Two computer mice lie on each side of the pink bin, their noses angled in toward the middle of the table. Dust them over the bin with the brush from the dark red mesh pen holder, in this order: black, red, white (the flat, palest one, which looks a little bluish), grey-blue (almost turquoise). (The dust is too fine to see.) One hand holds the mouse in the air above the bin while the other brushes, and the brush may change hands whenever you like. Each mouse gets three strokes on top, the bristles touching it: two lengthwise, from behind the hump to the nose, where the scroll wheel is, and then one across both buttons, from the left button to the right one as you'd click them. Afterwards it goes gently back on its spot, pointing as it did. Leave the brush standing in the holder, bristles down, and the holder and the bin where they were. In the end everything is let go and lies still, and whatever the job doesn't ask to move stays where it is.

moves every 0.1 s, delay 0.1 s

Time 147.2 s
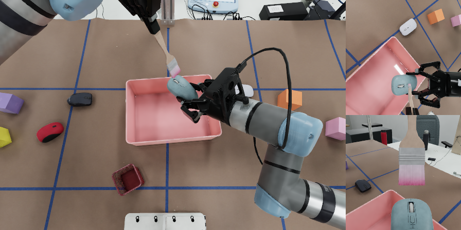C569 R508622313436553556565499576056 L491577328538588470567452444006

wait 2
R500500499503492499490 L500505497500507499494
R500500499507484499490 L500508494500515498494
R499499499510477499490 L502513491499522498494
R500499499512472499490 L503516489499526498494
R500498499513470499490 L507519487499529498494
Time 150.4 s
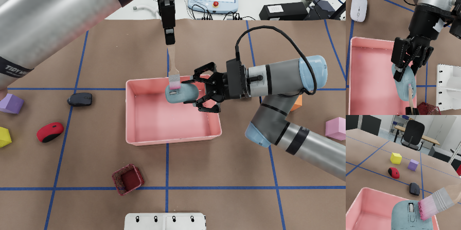C569 R508621312411545507490467594056 L500588329512585449506449414007

L499501510
L499501509
L499501508
L499500506
L499498505
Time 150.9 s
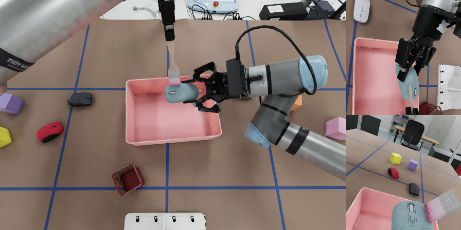C569 R507621312411545507490467594056 L499588332512585449506449414007

L499497504
L499496503
L499497503
L499497502
L499497502
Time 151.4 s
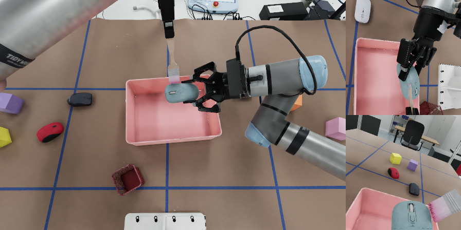C569 R507621312411545507490467594056 L499587333512586450506449414006

L499497502
L499497502
L499497502
L499497502
L499497502
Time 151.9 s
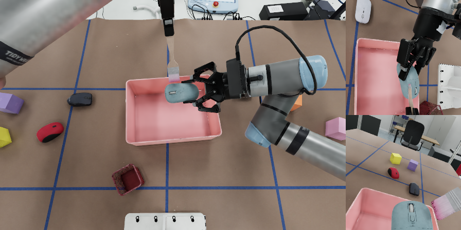C569 R507621312411545507490467594056 L499586334512586450506449414006

L499497502
L500497502
L500498501
hold
hold
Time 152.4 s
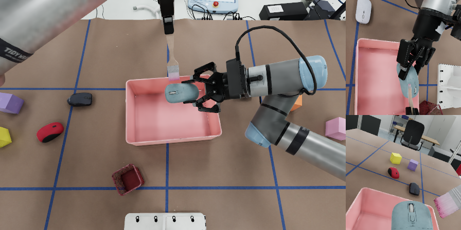C569 R508622312411545507490467594056 L499585334512586450506449414006

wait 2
R505503500498501500490
R520513497495507499490
R542527493490515497490
R570541487484525495490
R597550481480534494490
R623554475477542493490
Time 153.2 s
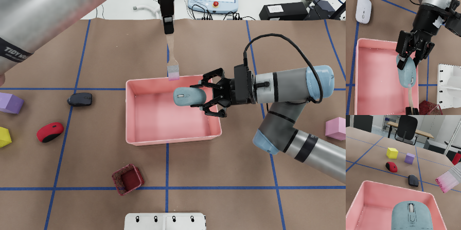C569 R516628310413548513500474597056 L499585334512586449506449414006

R602541479482534494490
R616535475482538494490
R626526472483540493490
R602518478487532495490
R612510476488535495490
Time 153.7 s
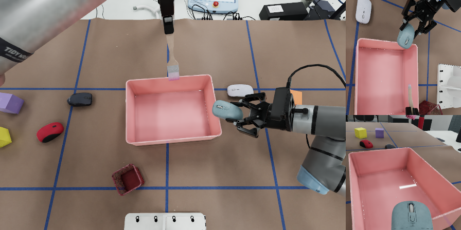C569 R550641303426558534537493593056 L499585334512586449506449414006

R614501476490535495490
R615493476491535495490
R605488478493532495490
R582486483495525496490
R554488489498517497490
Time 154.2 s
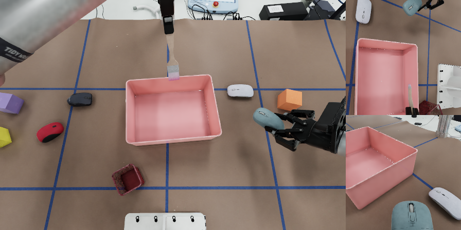C569 R584642296444567550567500575056 L499585334512586449506449414006

R531491494499510499490
R516495497500505499490
R507497499
R503498500
R501498501
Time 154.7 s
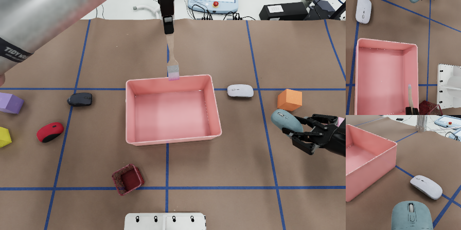C569 R594640293452568555574499567056 L499585334512586449506449414006

hold
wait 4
L499503499
L495510495500499501494
L490521488501498502494
L483535479501496503494
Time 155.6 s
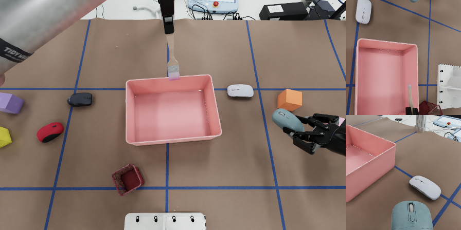C569 R595639294452568555575499566056 L499585334512586450506449414006

L477548467502494504494
L470556455502492504494
L463561442503491504494
L457561430503489504494
L451558418503488504494
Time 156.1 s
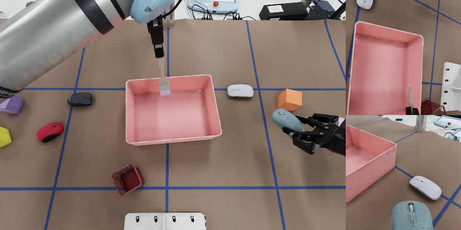C569 R594639294452568555575499567056 L492598324512587453514451414006

L446550409502486503494
L443540401502485502494
L442528397501485501494
L442516396501485501494
L445504399500486500494
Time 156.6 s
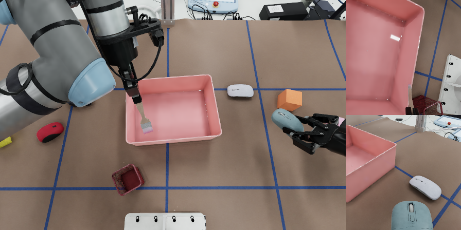C569 R594639294452568555575499567056 L476612298516589457527454415006

L449495406500487500494
L456489417500488499494
L463487431499490499494
L473488449499492499494
L482492466499495500494
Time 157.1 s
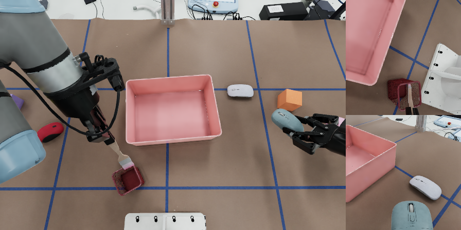C569 R594639293452568555575499567056 L461611272522589460538454420006

L490495480
L495498489
L498500494
L499501496
L499501498
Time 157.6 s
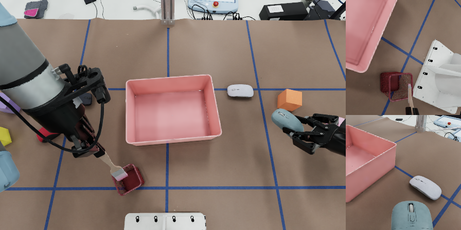C569 R594639293452568555575499567056 L458609266523589460541454421006

L499501498
hold
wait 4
R502505499 L501506500
R504510499 L501511499
R506515498 L502517498
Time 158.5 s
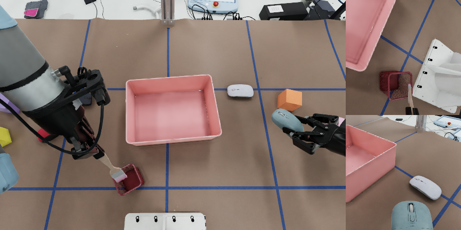C569 R595640293452568555575499567056 L458610265523589460541454421006

R507519498 L502521497
R507520499 L503523497500500499494
R507521499 L503524496
R506521499 L503524496
R506521499 L502524496
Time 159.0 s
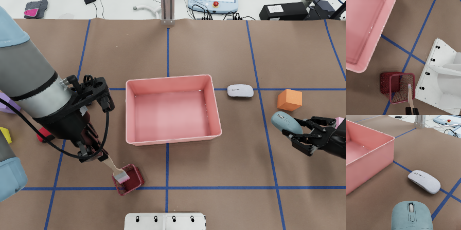C569 R597645293452569555575499566056 L458615264523588460541453421006

R506521499 L502524496
R506521499 L502525496
R506521499 L502525496
R506521499 L503525496
R506521499 L503525496
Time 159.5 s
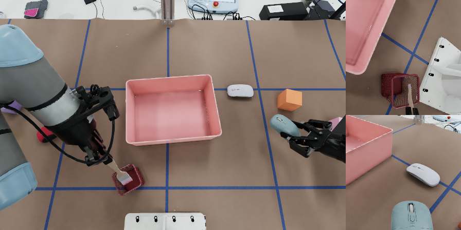C569 R599651293452569555575499566056 L459622263524588460540453421006

R506521498 L503524496
R505521498 L502524497
R505522499 L502524497
R505522499 L502524497
R505522499 L502525496
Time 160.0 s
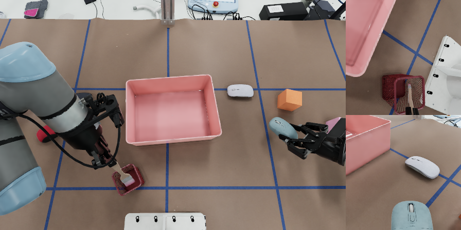C569 R601658292452569555575499567056 L460630262524588460540453421006

R504522499 L502525496
R504522499 L502525496
R503522499 L502525496
R503522499 L502524496
R502522499 L503524496
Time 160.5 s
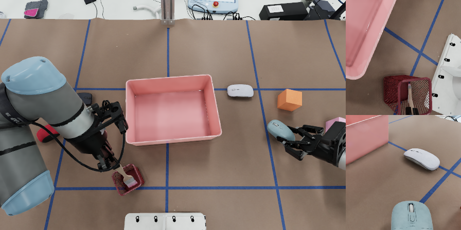C569 R603664292452569555575499567056 L460637260524588460540453421006

R502522500 L503524496
R501516500 L502519497
R500511500 L501513498
R499506500 L500508499
R499502500 L500504500
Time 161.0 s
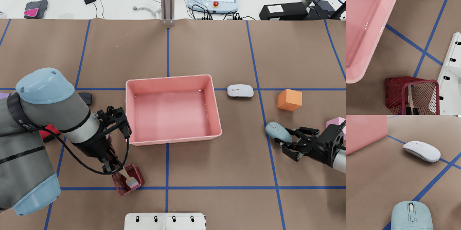C569 R604670292452569555575499567056 L461643259524588460540453421006

hold
hold
R499500500500501500518 L500500500500499500527
R499499500500501500518 L500500500500499500527
R499499500500501500518 L500499500500499500527
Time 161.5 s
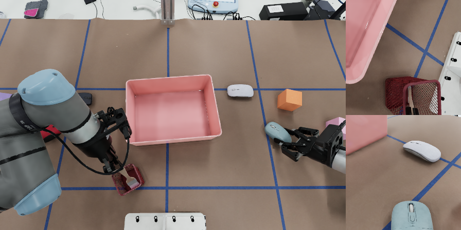C569 R604670292452568555575499566056 L461643259524588460541453421006

R499499500500500500518 L500499500500500500527
R500494500500500500518 L499494503500500500517
R501489500500500500505 L497489506
R501484500 L496484508
R502481500 L495481511
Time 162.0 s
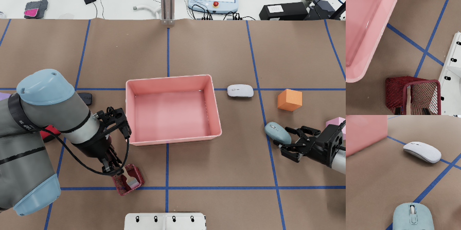C569 R603669291452568555575499566074 L461643259524588460541453422033

R502479500 L495479512
R502478500 L495478512
R502477500 L494477513
R502477501 L494477513
R502477501500500500514 L494477513500500499540
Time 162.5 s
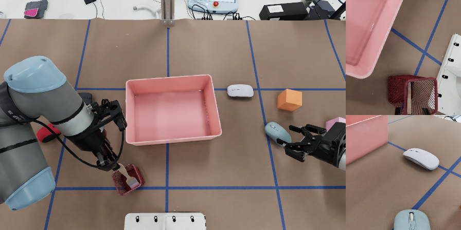C569 R603663291452568555575499566074 L459637263524588460541453422033

R502477501500500500514 L494477513500500499540
R501483500500500500514 L496482510500500499540
R501488500500500500514 L498487507501500500540
R501493500500500500507 L499492504501500500540
R502496500 L500495503501500500527
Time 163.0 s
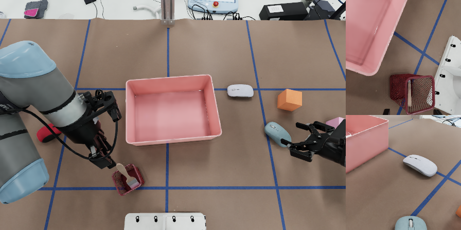C569 R603657291452568555575500566088 L457632266524588460541453422067

R502498500 L500497502500500500515
R502499500 L500498502500500500515
L500498502500500500506
hold
hold
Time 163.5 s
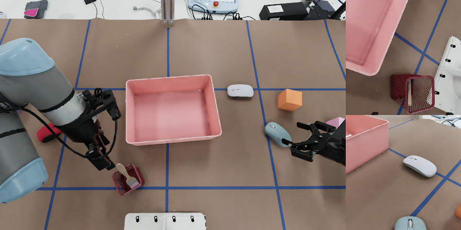C569 R603656291452568555575500566088 L457631266524589460541454422088

hold
hold
hold
hold
hold
